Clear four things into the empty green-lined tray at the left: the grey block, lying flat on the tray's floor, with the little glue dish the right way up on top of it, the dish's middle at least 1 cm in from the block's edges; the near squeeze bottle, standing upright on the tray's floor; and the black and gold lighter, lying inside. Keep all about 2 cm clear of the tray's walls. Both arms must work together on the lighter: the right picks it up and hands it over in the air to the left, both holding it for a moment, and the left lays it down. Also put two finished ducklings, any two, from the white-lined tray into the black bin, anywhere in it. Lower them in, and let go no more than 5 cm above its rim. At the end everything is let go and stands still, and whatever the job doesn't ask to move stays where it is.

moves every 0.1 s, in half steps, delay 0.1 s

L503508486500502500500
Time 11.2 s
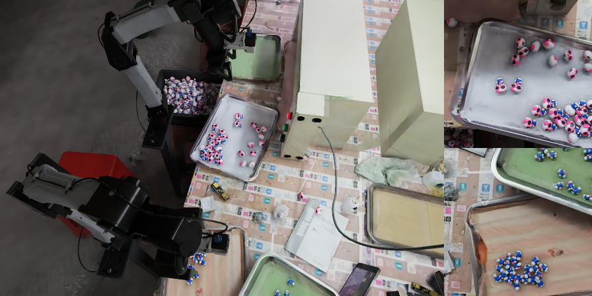C559 R487668286545589496486503401092 L508668423545589495485501401092

L506518472500504500500
L513530450499506497500
L515534440497506496500
L511534433497506496500
L510530435498504495500
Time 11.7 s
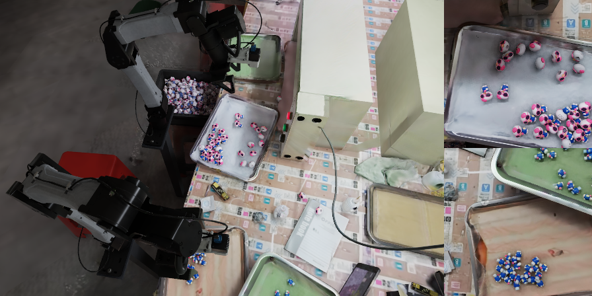C559 R487668286545589496486503401092 L511675414544590491478500402092

L510530435498504495500
L512530436498502495500
L514530437498502495500
L516534436498502495500
L519540435499504497500
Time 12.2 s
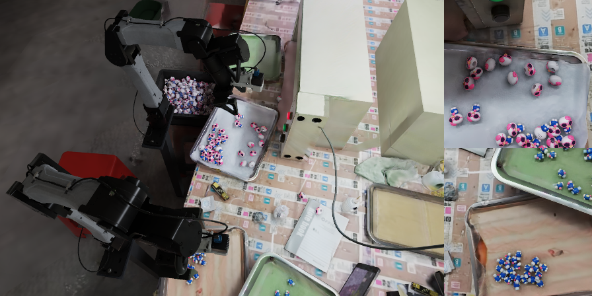C559 R487668286545589496486503401092 L514683398546588486470500405092

L521544436500504500500
L522544435500504500500
L524542435498504499500
L524542435498504499500
L524542435501504498500
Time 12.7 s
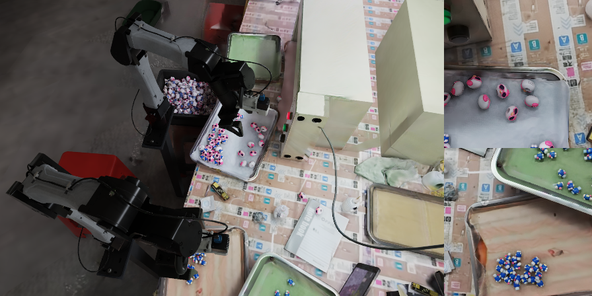C559 R487668286545589496486503401092 L520692383546587482464499407092

L525542434501506498487
L526542435501506498487
L528544436500506500494
L529542434498506499500
L533538431499508497500
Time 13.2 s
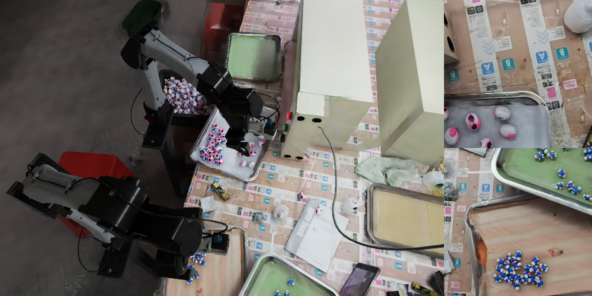C559 R487668286545589496486503401092 L525702369545587479457500409080

L534530430498508495500
L537522427497508494500
L544512424496508491500
L550506420494508490500
L550508420494510490500
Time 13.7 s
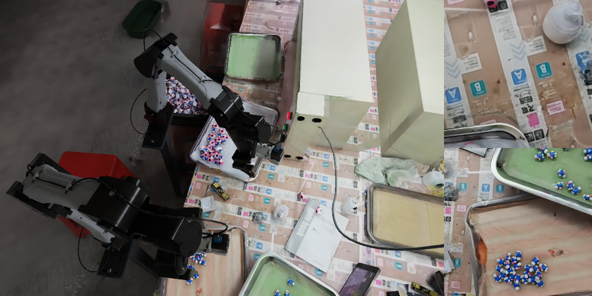C559 R487668286545589496486503401092 L531713356543587476451500413080

L550510420494510490500
L546508425495510493500
L535498439495508493500
L532492445493508492500
L531488446494508490500
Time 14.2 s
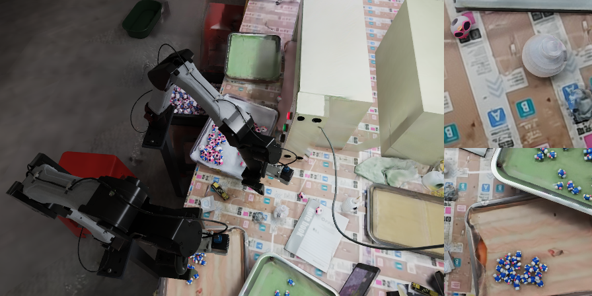C559 R487668286545589496486503401092 L537720346542587474448500414080

L531488446494510490500
L526490453495510493500
L523488458495508493500
L522484460495508493500
L519484460495508493500
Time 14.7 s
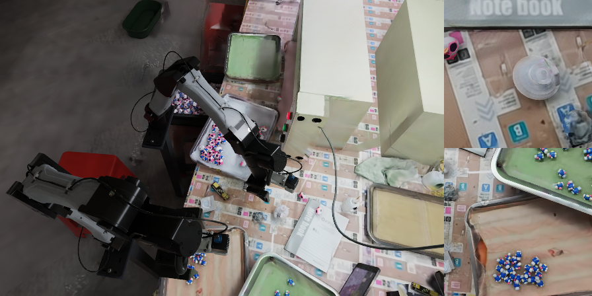C559 R487668286545589496486503401092 L541722342543586473446500416080

L519486460495506493500
L517486461495506493500
L516486463494506494500
L515482467494506494500
L514480471495506493500
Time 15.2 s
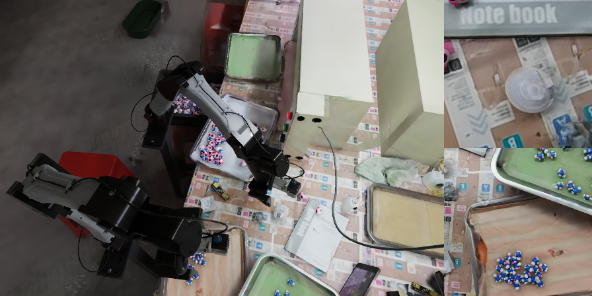C559 R487668286545589496486503401092 L542723339543586472445500417080

L512478474495506493500
L511480476494504494500
L511480476494504494500
L511480476494504494500
L507484479496504495500
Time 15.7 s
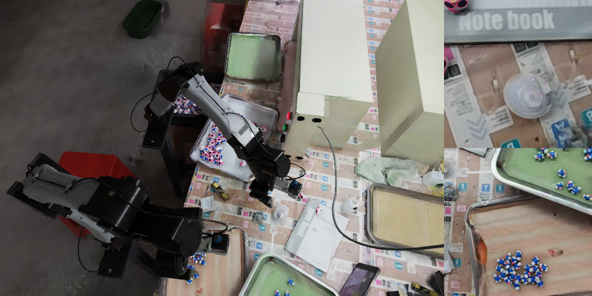C559 R487668286545589496486503401092 L543722337544585471444500417080

L503490486
L501498494
hold
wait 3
L506514497502500501494
L511530492503500504494
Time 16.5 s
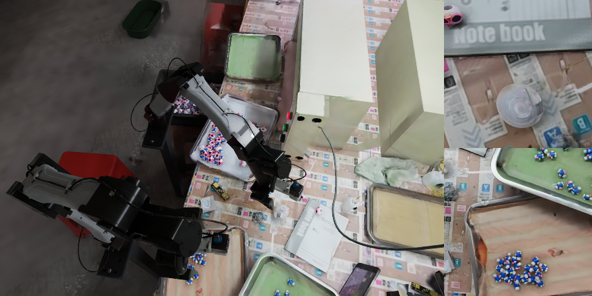C559 R487668286545589496486503401092 L544721335544584469443500418077

L516554488506500506500
L518564487507500508500
L514548492506500506500
L511538492504500505500
L511528492503498504500
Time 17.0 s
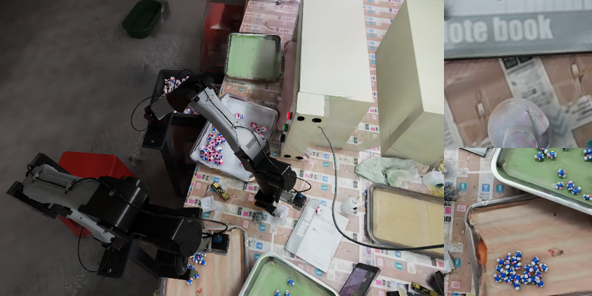C559 R487668286545589496486503401092 L547732333541587472443500418074

L511528492503498504500
L505530498504498505500
L502528501504498505500
L502522501504498505500
L502518501
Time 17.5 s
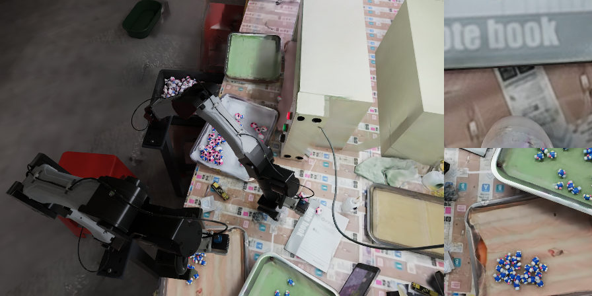C559 R487668286545589496486503401092 L549737331539588473443500418074

L501514503
L501516503
L501516503503498504500
L501518503
L500514504
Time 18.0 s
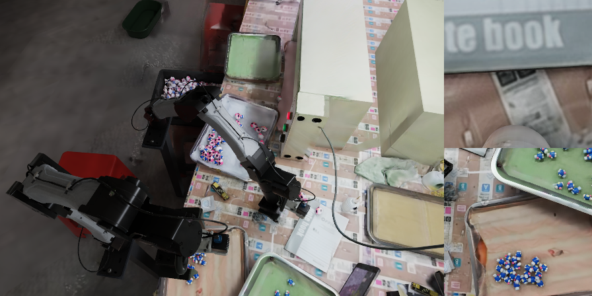C559 R487668286545589496486503401092 L550740330538588474443501418074

L497510505
L498504504
L500502504
L500502504501498503494
L498504504501498503494
L497504505503498504488
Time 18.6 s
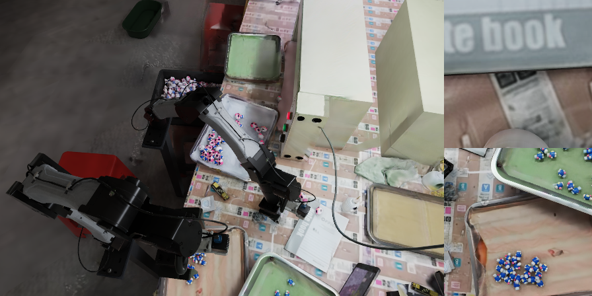C559 R487668286545589496486503401092 L550741330538589474443501418069

L497504505501500503488
L501502503500500500488
L501500503500500500488
L501500503500500500488
L501500503500500500488
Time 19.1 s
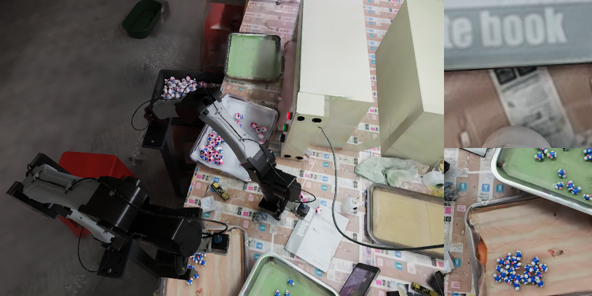C559 R487668286545589496486503401092 L550741330537589474443501418048

L501500503500500500488
L501502503500500500494
L501500503500500500494
L499500502500500500494
L499500502500500500504
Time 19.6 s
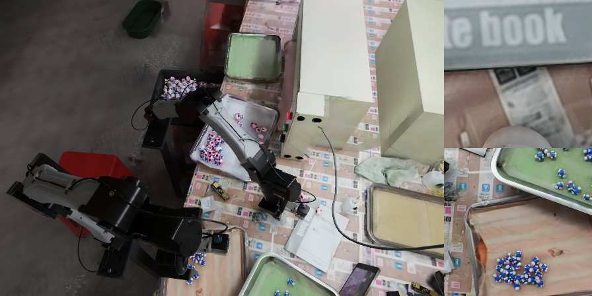C559 R487668286545589496486503401092 L550741330537589474442500418048

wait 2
L499484502499500497500
L497466501497500496500
L495438504496500495500
L495410509495500493500
L484396525495494493500
L475392539493490492500
L461418559497484494500
L454448573497480496500
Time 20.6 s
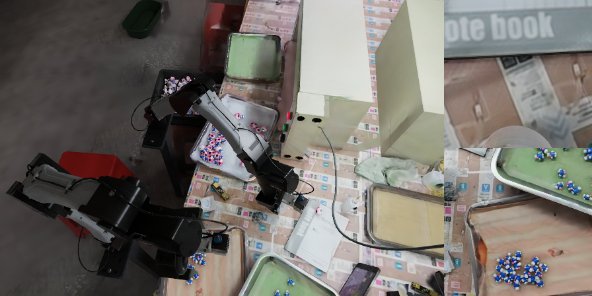C559 R487668286545589496486503401092 L546731333538588473443500418048

L456468581498478495500
L459472585500476496500
L462470586500474496500
L465466586498474495500
L466466588498474492500
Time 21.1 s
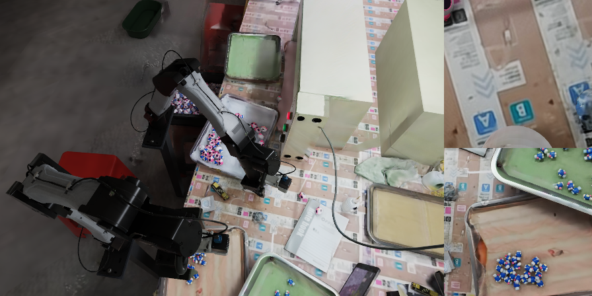C559 R487668286545589496486503401092 L535729348540589478452500413048

L467470589498474492500
L467474589499474493500
L469476590498474495500
L473478592498474495500
L474478593499474493500
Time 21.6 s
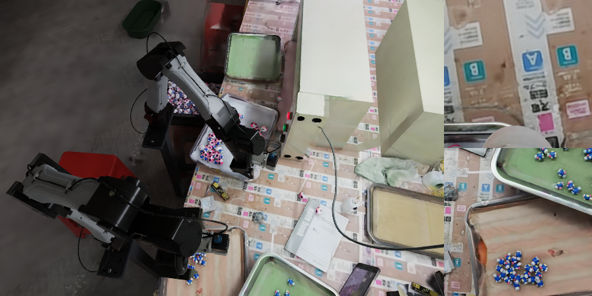C559 R487668286545589496486503401092 L526727366543589483465499406048

L477480592501476494500
L479482593501476494500
L482484597501476494500
L482486597501476494500
L484486596500478496500
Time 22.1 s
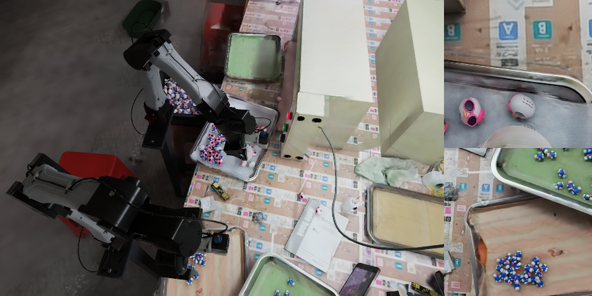C559 R487668286545589496486503401092 L521726384546588489478500402048

L488488594500480496500
L488490594502480496500
L487492591502484496500
L488492589502486496500
L491494588501486498500
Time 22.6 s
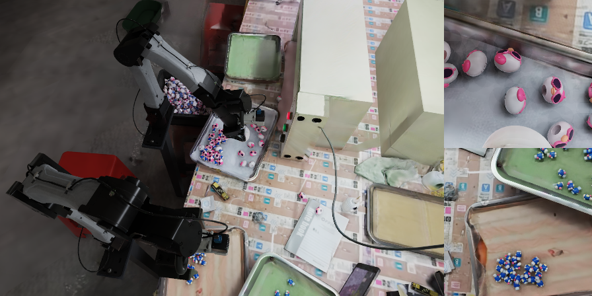C559 R487668286545589496486503401092 L520725403548588497494500400048

L494494586501488498500
L494496586501488498500
L495496584503490499500
L498494583503490499500
L501494582501490498500
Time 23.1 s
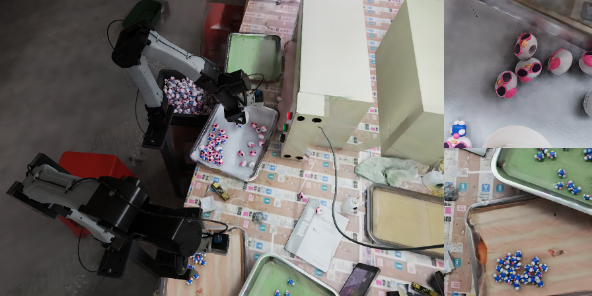C559 R487668286545589496486503401092 L520725420548588503506500400048

L503492583501490498500
L505492583501490498500
L510492583501490498500
L517488582502490496500
L522480585501490494500
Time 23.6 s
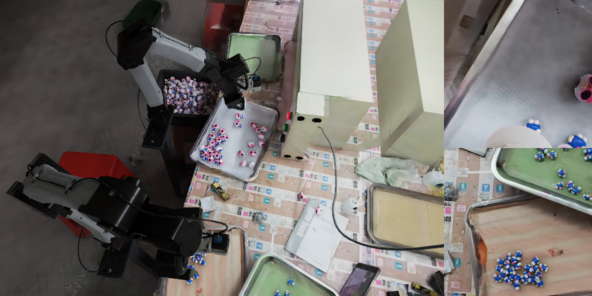C559 R487668286545589496486503401092 L519727440545589509519500402048

L524478586502490492500
L523478588504490493500
L523480588503490495500
L523480588503488495500
L522480589503488495500
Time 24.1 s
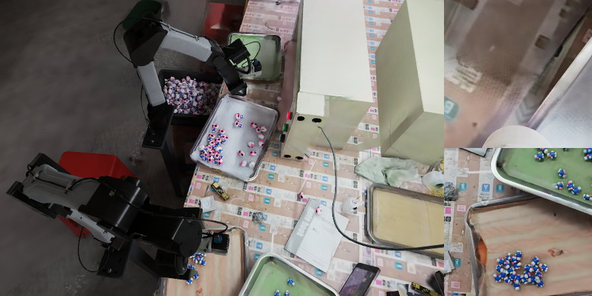C559 R487668286545589496486503401092 L521727455544589513529500404048

L519482590503488495500
L518482592503488495500
L517482591503488495500
L518482589503488495500
L517482591504488497500
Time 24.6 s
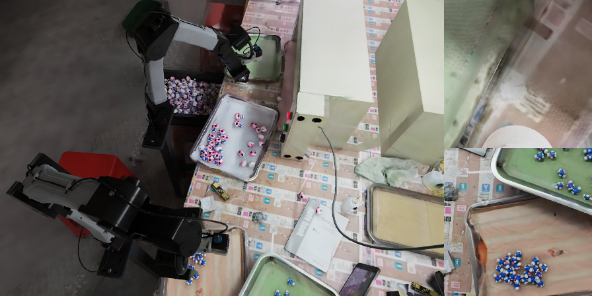C559 R487668286545589496486503401092 L523727475543588519540500408048

L515484590504486497500
L514484592504486497500
L511486593502486496500
L510486594501486498500
L509486592501484498500
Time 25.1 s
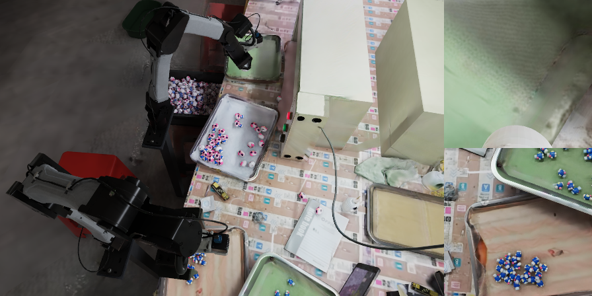C559 R487668286545589496486503401092 L525726494541588524550500414048

L511486593504484497500
L511486593504484497500
L508486595503484499500
L505488596503482499500
L506488599503480499500
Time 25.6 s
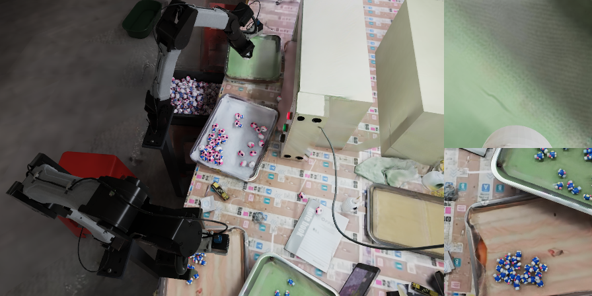C559 R487668286545589496486503401092 L527726511539588528558500418048

L504488598503480499500
L504488598503478499500
L502490597503478499500
L501492598503476499500
L500508589503478499500
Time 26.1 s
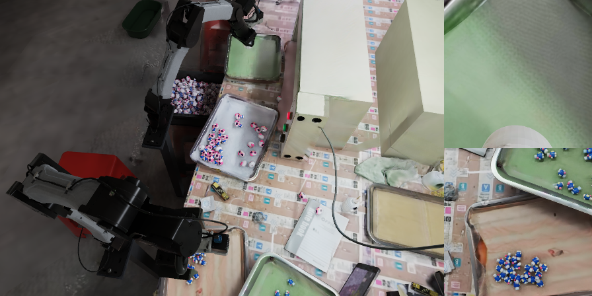C559 R487668286545589496486503401092 L529726527536588531565499424048

L497522576503480499500
L495520547502486501500
L491526529501490503500
L493524521502492501500
L495524522503494499500
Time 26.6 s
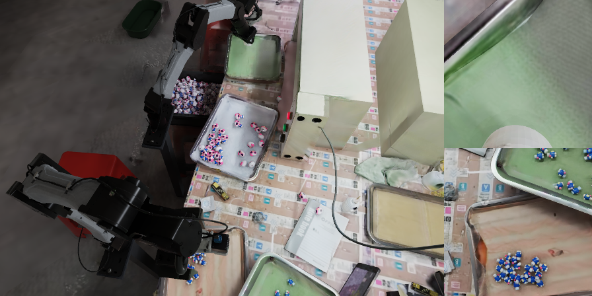C559 R487668286545589496486503401092 L530733537534588533570500429048

L492528519500494500500
L489532512498494504500
L488532509497494505500
L488526509497494505500
L490522510498494504500
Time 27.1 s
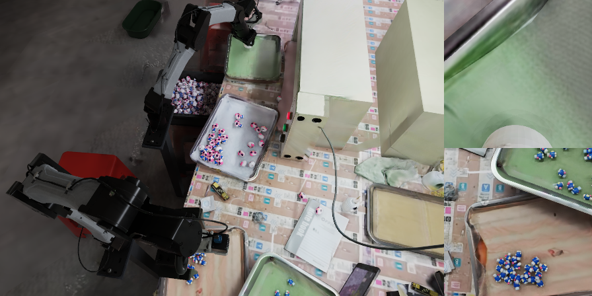C559 R487668286545589496486503401092 L530738538533588533571499429048

L492518511498494504500
L492516511499494502500
L493508512
L493500512
L494498515
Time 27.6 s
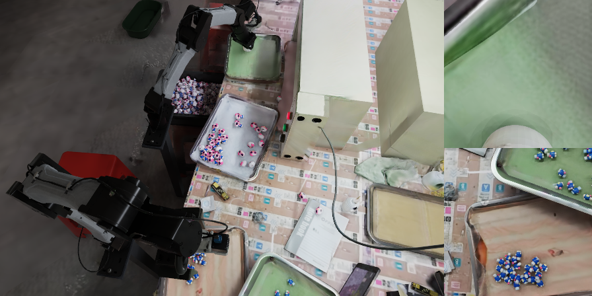C559 R487668286545589496486503401092 L530741537532589531571499429048

L494498515
L494498515
L494496515
L493496512502496501520
L495498509502496501520
L497498505502498501513
hold
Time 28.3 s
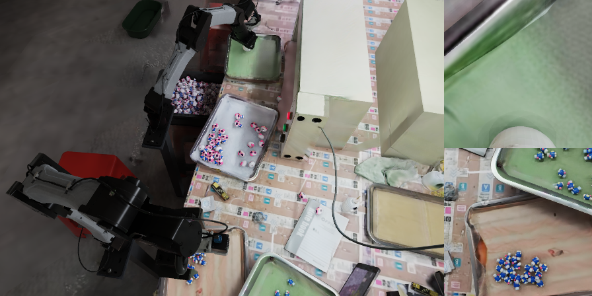C559 R487668286545589496486503401092 L529741539532589533573500431067

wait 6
L497484494
L494466490501500498500
L486440483504500497500
L483412477505500496500
L477396458505502496508
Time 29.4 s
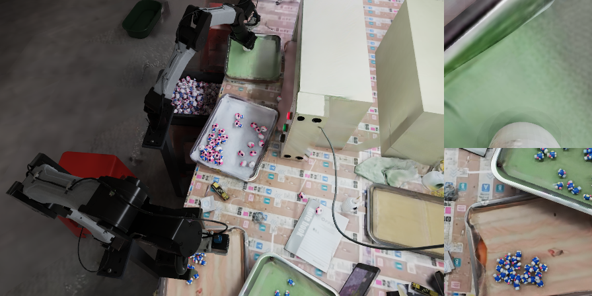C559 R487668286545589496486503401092 L528739538530590532573500431067

L476388448506504494508
L476414428505506496500
L477444412501508498500
L477470403497510501500
L486480397497512501500
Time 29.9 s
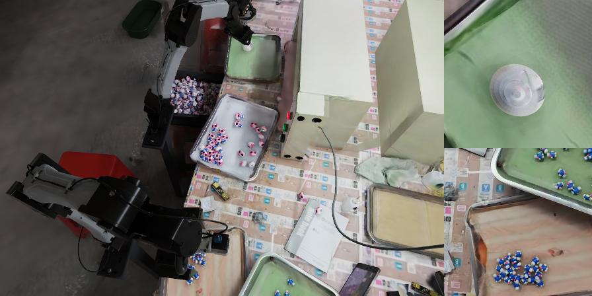C559 R487668286545589496486503401092 L522727529531589533572500431075

L491480395498514499500
L491476395501514498500
L488476396501512498500
L487476398499512497500
L486480397499512497500
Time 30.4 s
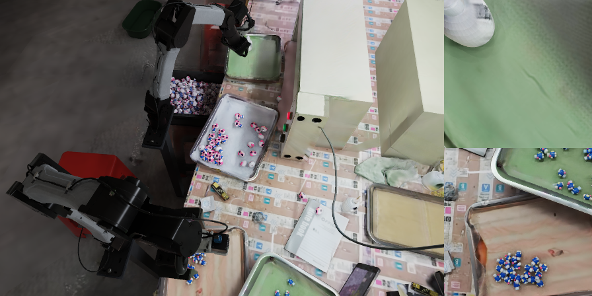C559 R487668286545589496486503401092 L518727509532591528567500426075

L485482398499512497500
L483486397499510497500
L483486397499510497500
L481488396497510496500
L480490398498510499500
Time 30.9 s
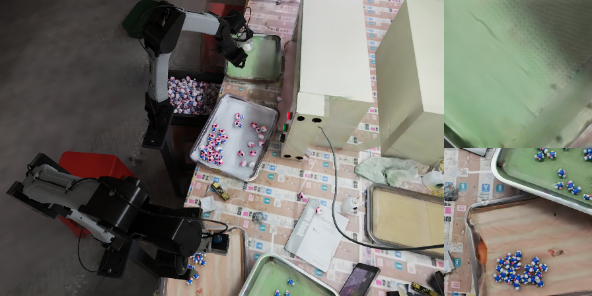C559 R487668286545589496486503401092 L515726490533591524562498421075

L479492400498510499500
L479494400498510499500
L475496400498508499500
L473498399498508499500
L473500399497508501500
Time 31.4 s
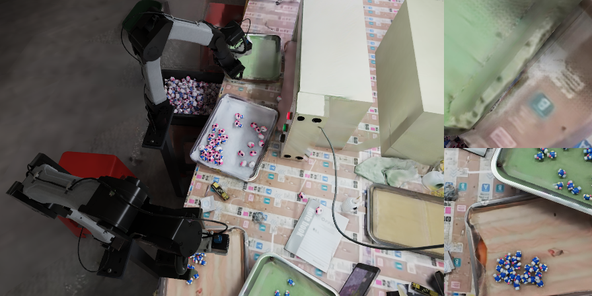C559 R487668286545589496486503401092 L512725474534592521557497418075

L470502400495506502500
L468504400495506502500
L467504402496506503500
L467506402496506503500
L466506404496506503500
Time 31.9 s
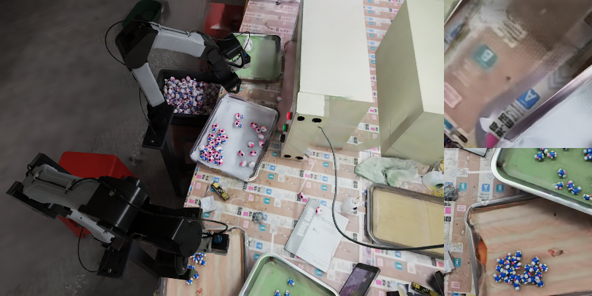C559 R487668286545589496486503401092 L509724454535592516550496414075

L462508407496504503500
L461510408496504503500
L463510409496504503500
L462512411496502503500
L461512413496502503500
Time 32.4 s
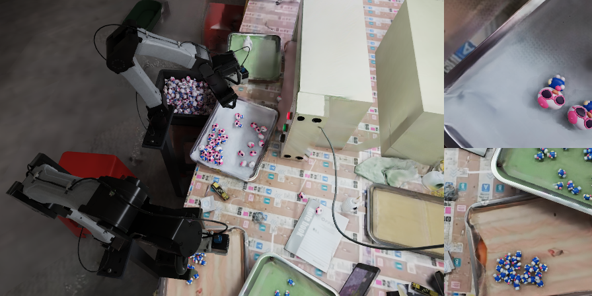C559 R487668286545589496486503401092 L506724437535593512545494411075

L460512415496502503500
L459512416496502503500
L460514419
L459514421498500504500
L460514423498500504500
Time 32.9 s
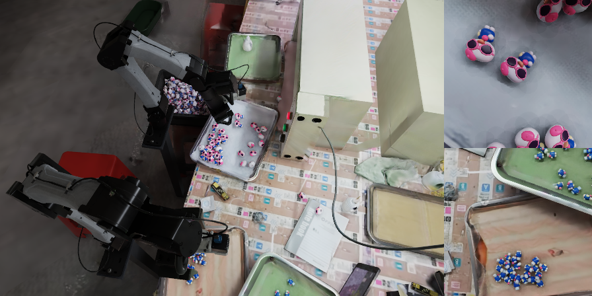C559 R487668286545589496486503401092 L501725415534594506538492408075

L460514423498500504500
L463512425497498501500
L465512426498498504500
L467512427498498504500
L472506426497500501500
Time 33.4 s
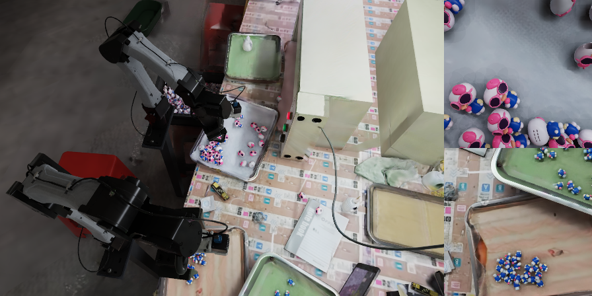C559 R487668286545589496486503401092 L495727398531595503533492406075

L479496421
L482494420497500496500
L482496420496500498500
L481496422496500498500
L478496422496502498500
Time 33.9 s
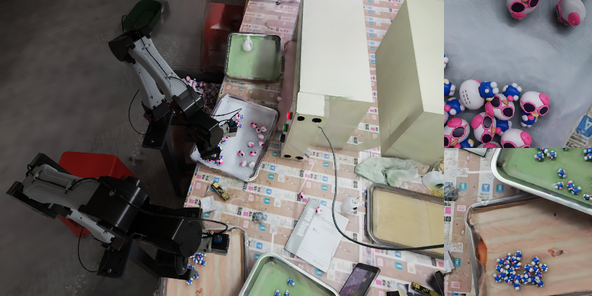C559 R487668286545589496486503401092 L491728380531595500529491405075

L478496420496502498500
L477496421496502498500
L478496420496502498500
L477496421496504500500
L477496421496504500500
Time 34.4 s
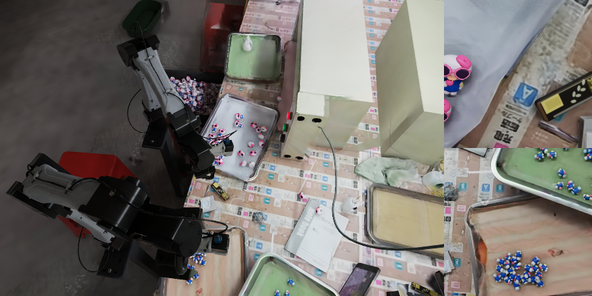C559 R487668286545589496486503401092 L488728364530595497525489404075

L478496427496504500500
L482498449
L482498458498504499500
L483496464
L483496461
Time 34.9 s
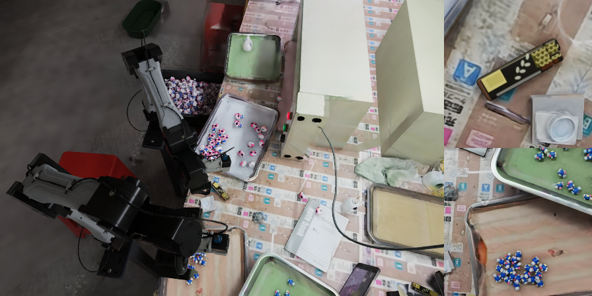C559 R487668286545589496486503401092 L485729350529595494522487403075

L486496467498504499500
L487496477
L487496482
L486496483
L487498482500504500500
